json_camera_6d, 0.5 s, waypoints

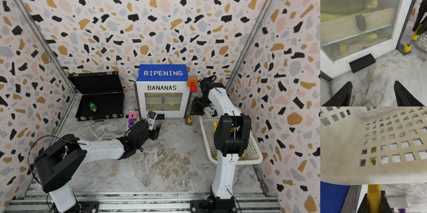R 187 36 859, -31 47 82, -26 79 -55, 18. L -28 93 794, 44 -38 81, 88 37 -30, 65. Camera 795, 1 -64 -77
{"right": {"position": [0.187, 0.036, 0.859], "rotation": [0.916, 0.381, 0.124, -0.255, 0.794, -0.552], "gripper": 0.018}, "left": {"position": [-0.028, 0.093, 0.794], "rotation": [0.188, -0.846, -0.499, 0.878, 0.372, -0.299], "gripper": 0.065}}

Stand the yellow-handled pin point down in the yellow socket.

{"right": {"position": [0.186, 0.043, 0.872], "rotation": [0.919, 0.380, 0.104, -0.254, 0.774, -0.580], "gripper": 0.000}, "left": {"position": [-0.085, 0.056, 0.781], "rotation": [0.123, -0.917, -0.379, 0.945, 0.225, -0.237], "gripper": 0.064}}
